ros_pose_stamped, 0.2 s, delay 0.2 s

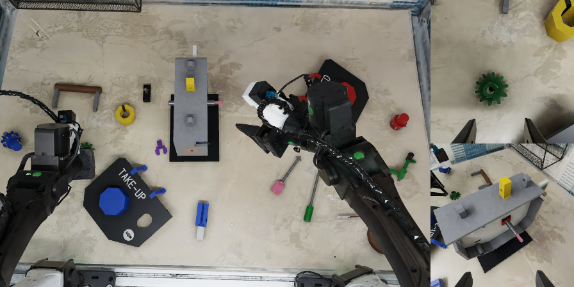R 329 -77 254, 45 73 -52, 86 -50 3, 57. L 288 301 68, 48 2 -88, 6 -100 1, 40. Camera 33 -11 1002, 30 0 -95, 3 -100 1
right_pose: {position: {x: 0.3289, y: -0.0767, z: 0.2540}, orientation: {x: -0.752, y: -0.439, z: -0.433, w: 0.234}}
right_gripper: {position: 0.0570}
left_pose: {position: {x: 0.2879, y: 0.3012, z: 0.0675}, orientation: {x: -0.968, y: -0.030, z: -0.248, w: 0.000}}
left_gripper: {position: 0.0397}

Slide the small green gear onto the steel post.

right_pose: {position: {x: 0.3290, y: -0.0768, z: 0.2543}, orientation: {x: -0.752, y: -0.439, z: -0.433, w: 0.234}}
right_gripper: {position: 0.0581}
left_pose: {position: {x: 0.2895, y: 0.3117, z: 0.0658}, orientation: {x: -0.964, y: -0.050, z: -0.262, w: 0.024}}
left_gripper: {position: 0.0404}
